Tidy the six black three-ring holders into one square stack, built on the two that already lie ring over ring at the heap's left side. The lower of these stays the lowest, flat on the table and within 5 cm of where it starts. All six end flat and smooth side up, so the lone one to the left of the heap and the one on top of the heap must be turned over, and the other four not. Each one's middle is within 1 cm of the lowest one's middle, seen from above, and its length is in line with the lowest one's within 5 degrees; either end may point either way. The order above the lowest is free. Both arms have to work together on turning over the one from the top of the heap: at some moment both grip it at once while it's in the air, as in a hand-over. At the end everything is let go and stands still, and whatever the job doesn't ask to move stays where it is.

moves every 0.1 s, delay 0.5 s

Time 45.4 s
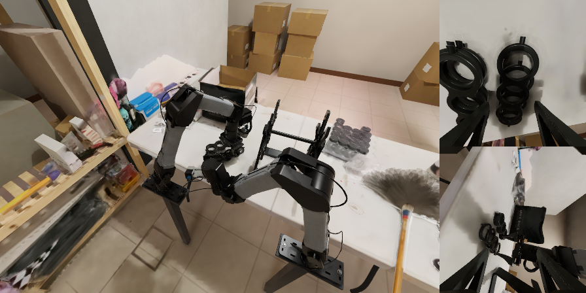C545 R488644380479528594492404527077 L514668415500600500560500420072

L499504499
L499502500
hold
L499501500500501500476
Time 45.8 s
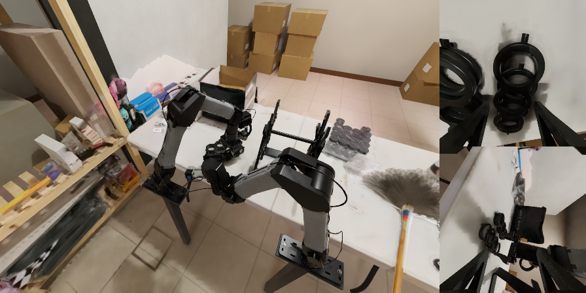C545 R488644380479528594492404527077 L514671414499600499560500420072

L500501500500501500476
L499501500500501500489
L499500500500501500489
L500500500499501500489
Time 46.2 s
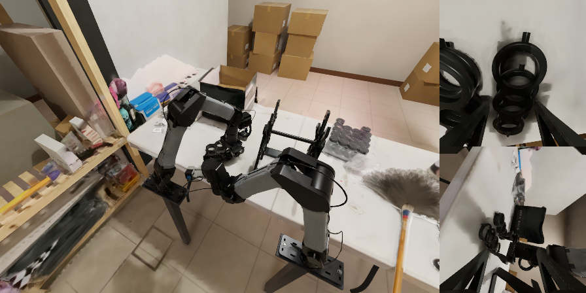C545 R488644380479528594492404527077 L514672414499600499560500420072

L503480502
L506460504
L505450515502500496490
L502448526504499491490
L488458531503500491490
L480460539504499489490
